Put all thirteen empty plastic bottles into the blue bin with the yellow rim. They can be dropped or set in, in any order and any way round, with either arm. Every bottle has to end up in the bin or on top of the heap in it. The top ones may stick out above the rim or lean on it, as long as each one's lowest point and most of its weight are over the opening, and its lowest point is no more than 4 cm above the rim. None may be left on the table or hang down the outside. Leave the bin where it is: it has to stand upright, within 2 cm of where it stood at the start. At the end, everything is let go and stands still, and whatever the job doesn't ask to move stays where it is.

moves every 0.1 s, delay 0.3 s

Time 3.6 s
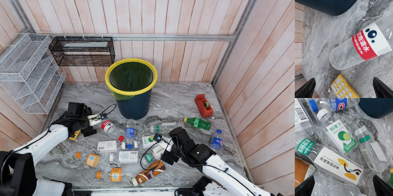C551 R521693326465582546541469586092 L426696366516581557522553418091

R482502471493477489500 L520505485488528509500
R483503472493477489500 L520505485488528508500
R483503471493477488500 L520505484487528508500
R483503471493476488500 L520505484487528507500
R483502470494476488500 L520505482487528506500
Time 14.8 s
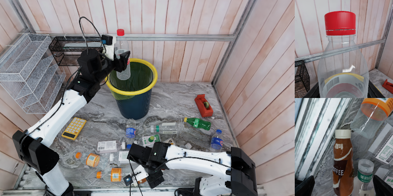C551 R498697298485599504450489586092 L472602401547494588588500453061

L496495497
L497496497
L497497497
L497498497
L498499498
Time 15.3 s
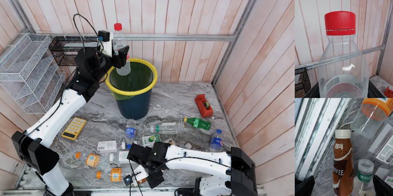C551 R498697298485599504450489586092 L471597400547489588588500453061

L499502500
L500505502
L500506503
L500506502
L501506502
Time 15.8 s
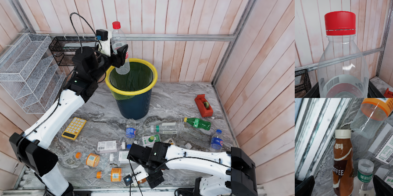C551 R498697298485599504450489586092 L470595399546487588588500453061

R488509503502500505500 L501505501503500499490
R476518506503500510500 L499503500506500497490
R476519506503500509500 L499501499507500497490
R484529503502500505500 L499504497507500497490
R490534500501500502500 L498509495507500497490
R499539498499501499500 L498521496506500497490
R503538498499501497500 L499528498504500498490
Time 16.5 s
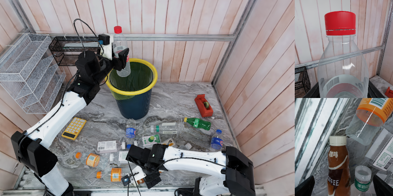C551 R493702299479598506450484585092 L471601400546486587588500453061

R501524499 L499516499504500498490
R501516500500501499500 L499515498504500498490
R502512499499501499500 L499516497504500498490
R504511499 L499515497503500499490
R505510498 L499522500500500500490
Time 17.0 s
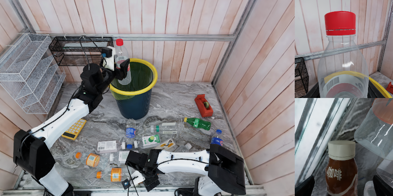C551 R494713298483598505449487585092 L471614400546487588588500453061

R505509498 L500524500498500501490
R505508499 L500520500
R505507499499501499460 L500511500499500500531
R504506499499501499460 L500500500501500499531
R504506498499501499460 L500496500502500499524
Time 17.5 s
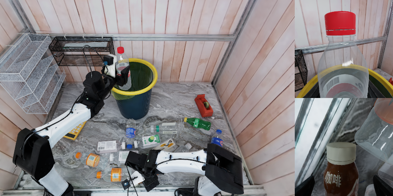C551 R494715298484599505449488585092 L471626399547491588588500453061

R504506498499501499479 L500498500
R504506498499501499482
R504506499499501499482
R504505498499501499482
R504495498 L497501494
